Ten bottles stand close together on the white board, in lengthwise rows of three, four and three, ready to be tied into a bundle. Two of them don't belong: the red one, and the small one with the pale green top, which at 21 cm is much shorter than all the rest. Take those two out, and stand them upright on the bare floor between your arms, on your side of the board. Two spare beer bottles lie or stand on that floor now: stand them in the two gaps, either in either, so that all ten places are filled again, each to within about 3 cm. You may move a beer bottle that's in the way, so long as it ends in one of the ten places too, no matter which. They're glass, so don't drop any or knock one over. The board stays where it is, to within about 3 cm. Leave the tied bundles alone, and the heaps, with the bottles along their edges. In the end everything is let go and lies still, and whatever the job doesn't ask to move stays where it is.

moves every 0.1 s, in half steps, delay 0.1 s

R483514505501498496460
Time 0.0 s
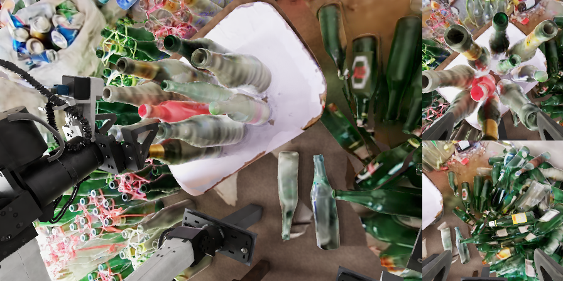C620 R521600230508587549598501483094 L403601254510588547598500481094

R463528510503496491460
R447546509500494490479
R448544507503498491500
R456540505505504491500
R461544507505506493500
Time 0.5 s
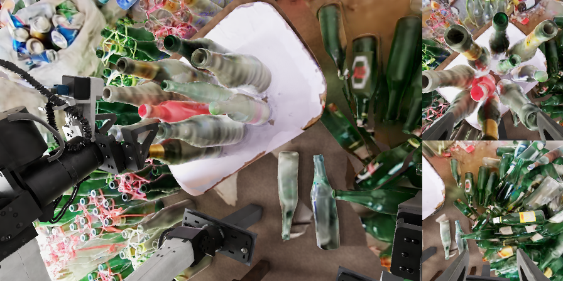C620 R511611230506590544600498491055 L403601254510588547598500481094

R458548505503506493500
R458550505503506495500
R473530507508508497500
R472530505508508497500
R468534503508508497500
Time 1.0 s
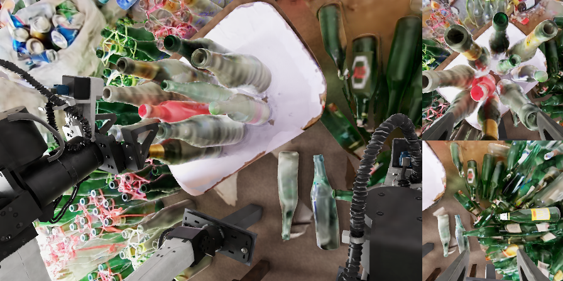C620 R502624230507592539600495494055 L403601254510588547598500481094

R455550499503504495500
R470536501504506497500
R472534503506508497500
R468540503506508497500
R455558497503504495500
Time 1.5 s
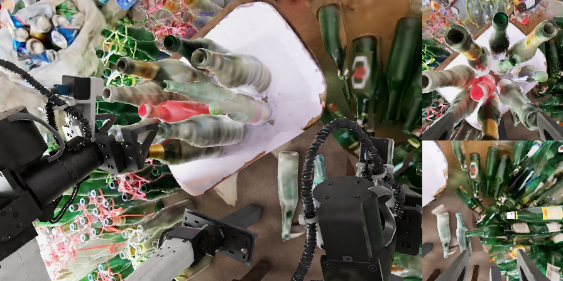C620 R494634229508593536600493496055 L403601254510588547598500481094

R467542499504506497500
R470542501504508497500
R468548503504508497500
R457568495499504496500
R469554497499506496500
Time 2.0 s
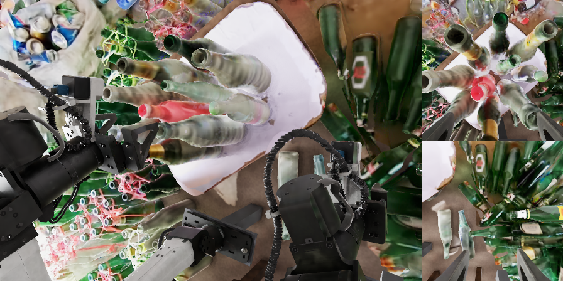C620 R484645227508593535600492499055 L403601254510588547598500481094

R469550497501506496500
R465550498503506495500
R456566491501504496500
R470554493501506496500
R471552495503506495500
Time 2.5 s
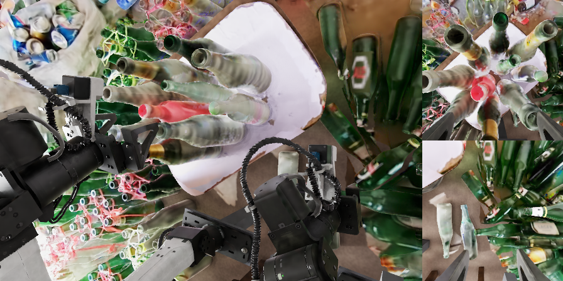C620 R476657223509595531599489502055 L403601254510588547598500481094

R468552493503506495500
R459566485501504496500
R473554486501506496500
R474552488503506495500
R470554489505506495500
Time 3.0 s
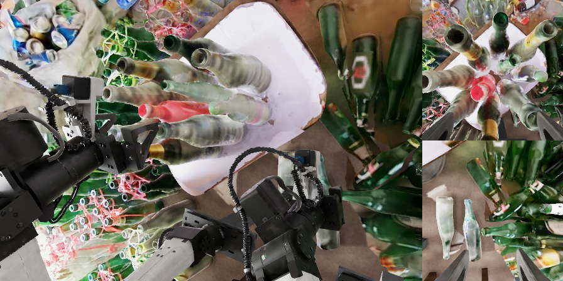C620 R468669220511595529599487505055 L403601254510588547598500481094

R462568480503504495500
R477556482501504496500
R479554483503506495500
R475556484506506497500
R467570475503502493500
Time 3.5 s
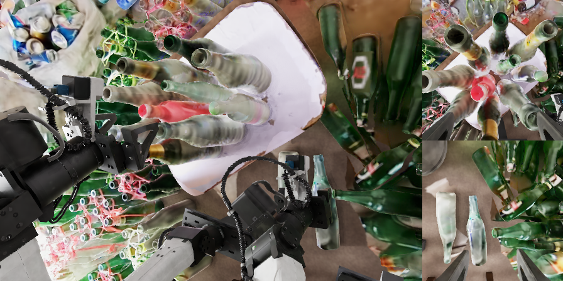C620 R461680216512595528599486506055 L403601254510588547598500481094

R480554479503504493500
R481554485505504495500
R481558483505506495500
R480574475503502493500
R488556480503504493500
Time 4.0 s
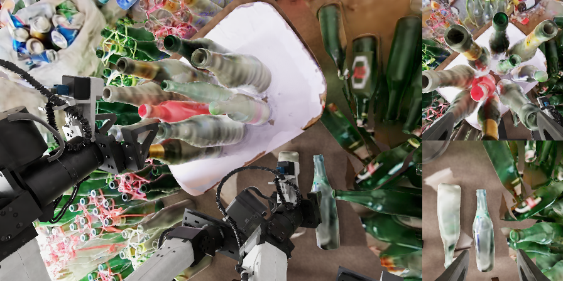C620 R454692211513595528598484509055 L403601254510588547598500481094

R490556489505504493500
R491564493507504493500
R488580492504502489500
R489580506507502491500
R484568525509504494500
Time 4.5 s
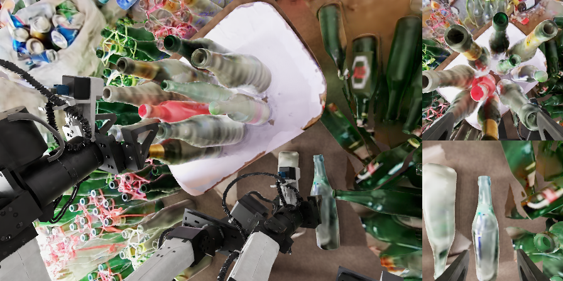C620 R452708206518595525597479512055 L403601254510588547598500481094

R487556535511504494500
R493546532509504492500
R500528524507502493500
R508520525507502493500
R512516526507500491500
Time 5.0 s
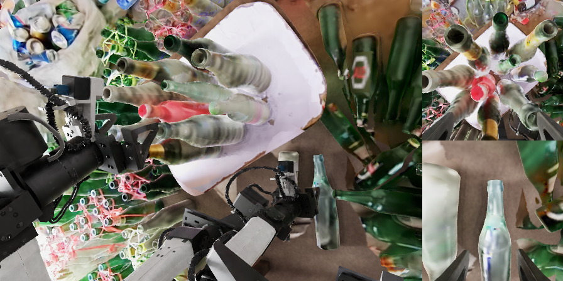C620 R448718209518594528597478511055 L403601254510588547598500481094

R515518528504500489500
R514516526504498489500
R514514524502498489500
R516512522502498488500
R516514522502498488500
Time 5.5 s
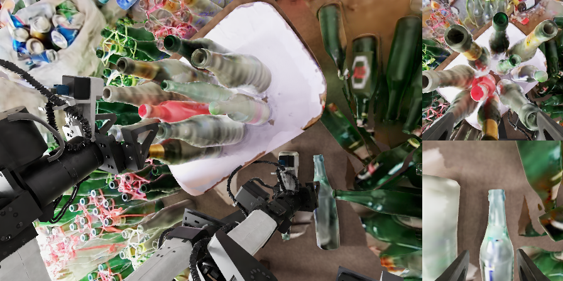C620 R448721213519594529597477510055 L403601254510588547598500481094

R517512519502498488500
R520508513502498488500
R520504509502498488500
R519504507502498489500
R517504505500498490500
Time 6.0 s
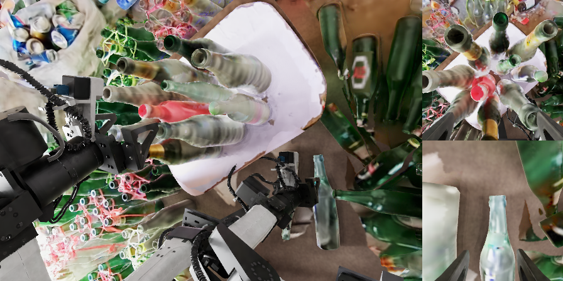C620 R448722215520594529597476510055 L403601254510588547598500481094

R519504505500498490500
R517502503500500490500
R514500502501500492500
R512500498499500494500
R511500494
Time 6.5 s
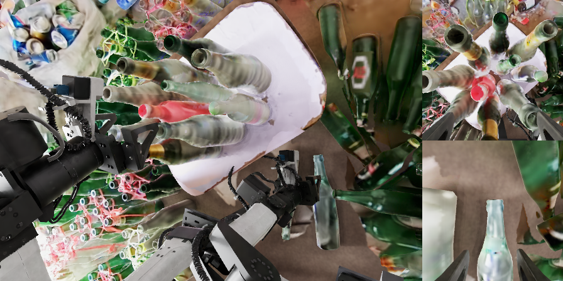C620 R448723216522593531596474510055 L403601254510588547598500481094

R511500492
R509500492
R505500495
R504500497
hold
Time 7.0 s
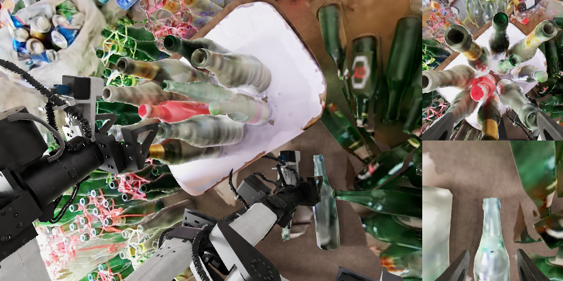C620 R450723216524592530595472511055 L403601254510588547598500481094

hold
hold
R502520514
R505538528500500498500
R503536528
R493534534
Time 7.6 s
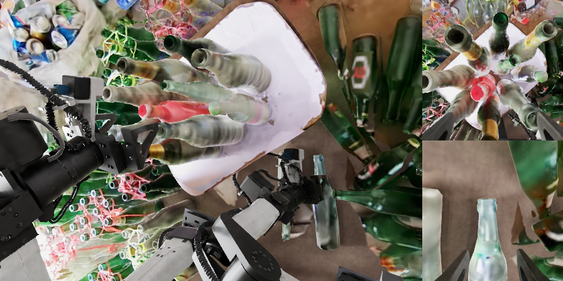C620 R452726217527592527595469510055 L403601254510588547598500481094

R484528535507496505500
R480530538507498507500
R482528536507498507500
R483518529507498507500
R482514525509498507500
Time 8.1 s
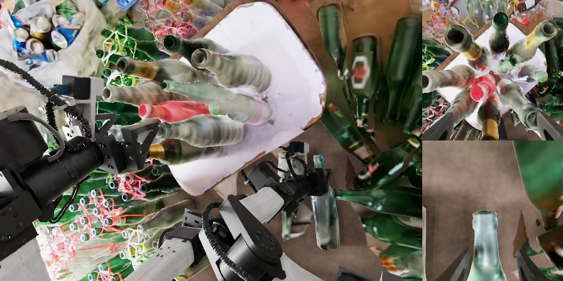C620 R454733220529592526594467511055 L403601254510588547598500481094

R484514523509498507500
R486516523507498507500
R486518523507498507500
R486516525508498509500
R484514523508498509500
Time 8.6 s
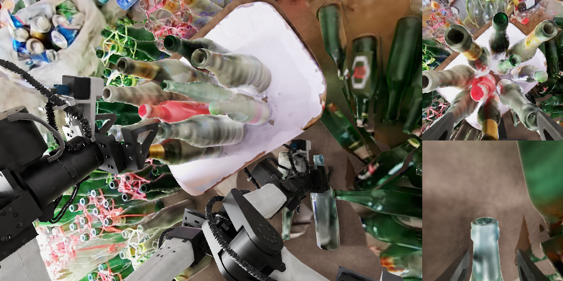C620 R455736221529592526594467511055 L403601254510588547598500481094

R483508521508498509495
R481504519508500509495
R481502517508500509492
R480502515507500507494
R480502515507500507500
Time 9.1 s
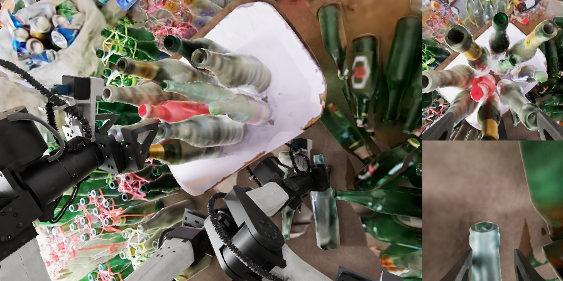C620 R455737222529592527594467511047 L403601254510588547598500481094

R484500513507500507500
R489500508505500505500
R494500503
R500500500500500500495
R502500498500500500495
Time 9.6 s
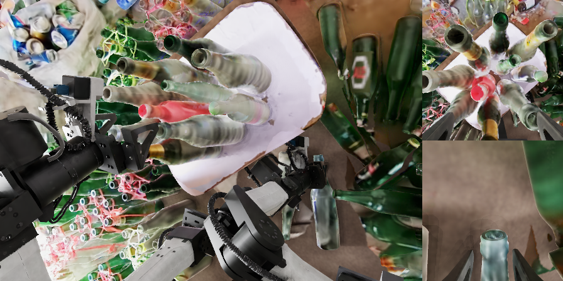C620 R452737224526592530595470510044 L403601254510588547598500481094

R504500497500500498490
R504500497500500498490
R503500495500500498490
R501500496498500498490
R501500496498500500490
